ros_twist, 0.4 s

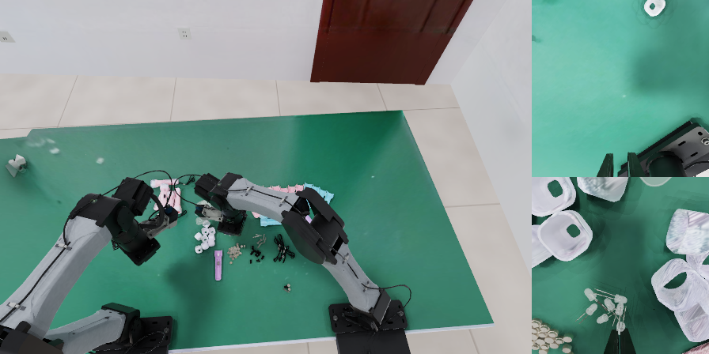R 275 39 24, 1 0 -100, 96 -29 1, 4. L 171 255 145, -1 0 -100, -71 -70 1, 12. Camera -85 -31 900, 52 -3 -85, -7 -100 0

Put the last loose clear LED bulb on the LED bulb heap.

right_twist: {linear: {x: -0.003, y: -0.003, z: -0.021}, angular: {x: -0.03, y: 0.02, z: 0.00}}
right_gripper: {position: 0.000}
left_twist: {linear: {x: 0.000, y: 0.000, z: 0.000}, angular: {x: 0.00, y: 0.00, z: 0.00}}
left_gripper: {position: 0.012}
